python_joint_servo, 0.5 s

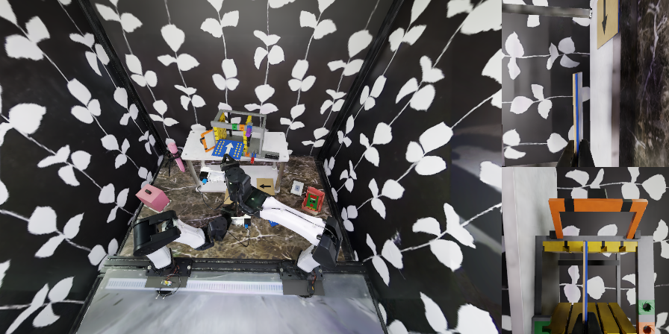R joints 60 89 82 8 41 -91, 333 41 414, 95 31 0, 0 -1 100, 3. L joints -64 98 25 63 -43 81, 273 16 129, 93 -34 -13, -14 -1 -99, 3. Camera -125 -57 908, 64 0 -77, 2 -100 2
right.servo_j([1.047, 1.550, 1.432, 0.136, 0.718, -1.587])
right.gripper.move(0.003)
left.servo_j([-1.118, 1.716, 0.445, 1.102, -0.746, 1.406])
left.gripper.move(0.003)

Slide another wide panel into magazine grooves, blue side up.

right.servo_j([0.948, 1.605, 1.491, 0.130, 0.619, -1.584])
right.gripper.move(0.001)
left.gripper.move(0.000)
